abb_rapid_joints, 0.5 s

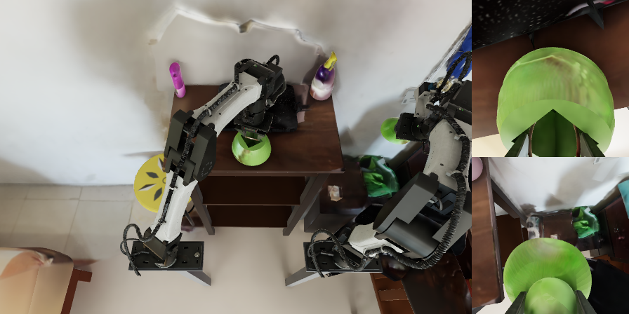R joints -35 83 70 -47 -13 -21, 317 -422 173, 54 -9 -84, -18 -98 0, 39. L joints -36 129 119 -83 0 -18, 346 2 96, -4 2 -100, -31 -95 -1, 42. Camera -124 32 844, 46 2 -89, 1 -100 -2
T_ROB_R: MoveAbsJ [-34.7,82.6,69.6,-46.6,-13.2,-20.6], vmax, fine, tool0;
T_ROB_R: g_MoveTo 38.9;
T_ROB_L: MoveAbsJ [-35.7,128.5,119.3,-83.2,0.3,-17.7], vmax, fine, tool0;
T_ROB_L: g_MoveTo 42.5;

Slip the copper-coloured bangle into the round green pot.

T_ROB_R: g_MoveTo 0.0;
T_ROB_L: MoveAbsJ [-35.8,128.6,119.5,-83.2,0.4,-17.7], vmax, fine, tool0;
T_ROB_L: g_MoveTo 57.5;
